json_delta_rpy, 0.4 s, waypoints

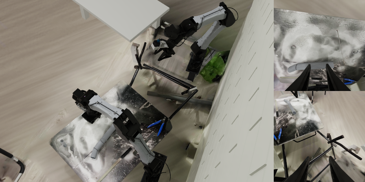R 209 -185 194, 49 49 -72, 71 -70 0, 49. L 397 285 99, 2 0 -100, -28 -96 0, 40. Camera -65 780 1506, 19 -46 -87, -92 -39 0

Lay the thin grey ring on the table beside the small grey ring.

{"right": {"rotation": {"roll": 0.0, "pitch": -0.1, "yaw": 0.0}, "grip": 0.53}, "left": {"position": {"x": -63.0, "y": -159.4, "z": -22.2}, "rotation": {"roll": -0.9, "pitch": -2.6, "yaw": -23.4}, "grip": 0.48}}
